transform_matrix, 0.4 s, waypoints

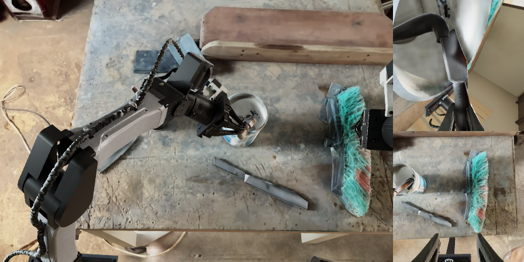R 269 -325 309, 45 -1 -89, -1 -100 1, 46. L 327 -101 152, -12 -83 -54, 27 -55 79, 15. Camera 5 -17 864, 40 2 -92, 5 -100 0
right matrix: 0.894 -0.007 0.448 0.269 -0.004 -1.000 -0.008 -0.325 0.449 0.006 -0.894 0.309; gripper: 0.046
left matrix: 0.955 0.270 -0.122 0.327 0.050 -0.553 -0.832 -0.101 -0.292 0.788 -0.542 0.152; gripper: 0.015

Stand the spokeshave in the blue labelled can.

right matrix: 0.894 -0.008 0.448 0.269 -0.004 -1.000 -0.010 -0.325 0.448 0.007 -0.894 0.309
left matrix: 0.954 0.272 -0.124 0.328 0.050 -0.554 -0.831 -0.101 -0.295 0.787 -0.542 0.150; gripper: 0.034
